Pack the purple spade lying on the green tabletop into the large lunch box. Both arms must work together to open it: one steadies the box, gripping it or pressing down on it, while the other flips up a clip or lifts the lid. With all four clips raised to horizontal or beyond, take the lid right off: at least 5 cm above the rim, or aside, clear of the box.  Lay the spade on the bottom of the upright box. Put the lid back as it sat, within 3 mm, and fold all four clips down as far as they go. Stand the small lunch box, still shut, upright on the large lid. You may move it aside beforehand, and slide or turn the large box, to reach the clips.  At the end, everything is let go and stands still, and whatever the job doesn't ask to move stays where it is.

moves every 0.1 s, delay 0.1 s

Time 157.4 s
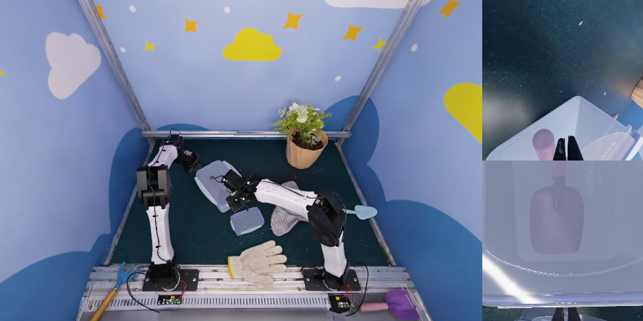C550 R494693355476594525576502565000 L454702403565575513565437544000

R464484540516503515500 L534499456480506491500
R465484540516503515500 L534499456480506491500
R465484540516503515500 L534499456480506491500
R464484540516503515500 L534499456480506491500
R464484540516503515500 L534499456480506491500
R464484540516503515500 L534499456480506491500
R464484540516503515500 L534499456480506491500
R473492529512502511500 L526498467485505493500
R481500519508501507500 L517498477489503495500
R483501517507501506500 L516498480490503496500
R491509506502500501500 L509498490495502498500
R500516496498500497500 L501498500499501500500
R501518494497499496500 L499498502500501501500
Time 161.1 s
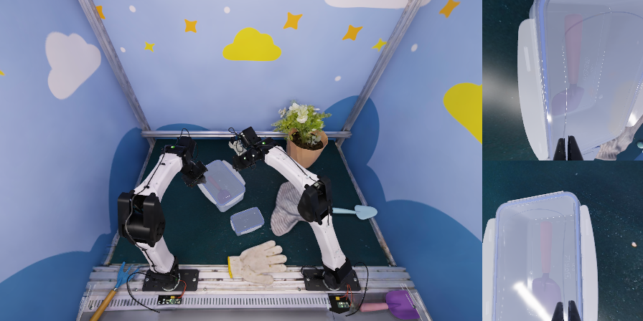C550 R492674391444580521571533562000 L461682368534594510577466554000

R497528498492497499500 L495505493502497506500
R497527500493497499500 L496504493502498506500
R497527500493497499500 L496503494502498506500
R498527497492497499500 L496503496502498505500
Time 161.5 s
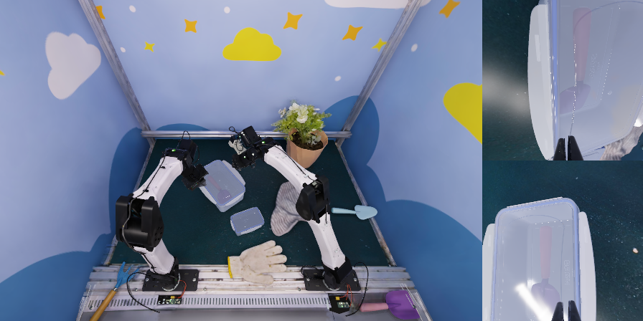C550 R491675393443579521570534562000 L461682365531594511578468554000

R498526495492497498500 L495503499501498505500
R499525493493497498500 L495503501501498504500
R499525491493498497500 L496502501501498504500
R500526490492498497500 L496502501501499504500
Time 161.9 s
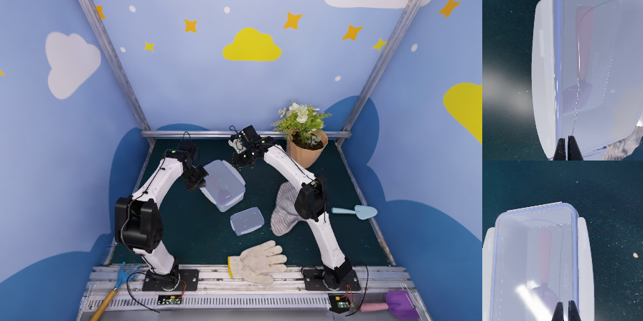C550 R491675394442579521570535563000 L460683364531595511577468555000

R500526490492498497500 L496502501502499504500
R501526491492498497500 L496502501501499503500
R502523491493498496500 L497501501
R502515493495499497500
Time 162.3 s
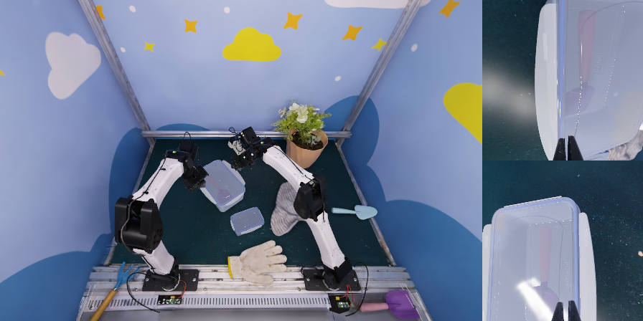C550 R490680393443580516569537562000 L460683364528595512578470555000

R501505495
R500499498
R499498499
R499497500
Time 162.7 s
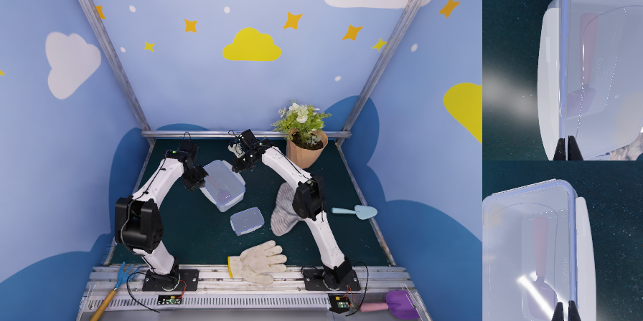C550 R491682392444582514570538561000 L459683364527595512578471556000

R499497500
R499497500
R499497500
R500497501
R500497501
R500497501
R499498501
R500498501
R500498501
R500498501
R499498500
R499498501
R500498501
R501505504 L500509501
R502512506 L500518502
R504517507 L497523499
R508518508 L494523496
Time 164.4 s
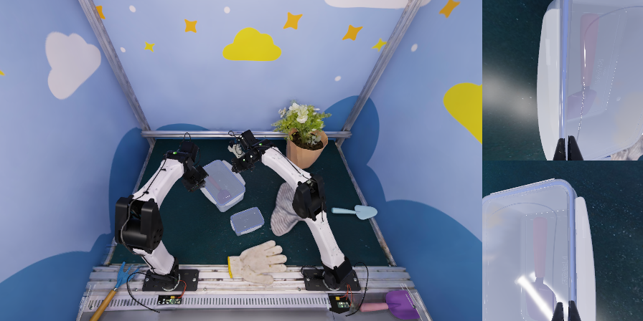C550 R491685392444582513570537561000 L459686364527595512578471556000

R510517511 L491520496
R511517512 L490518497
R508519510 L491519499
R509524508 L493521499
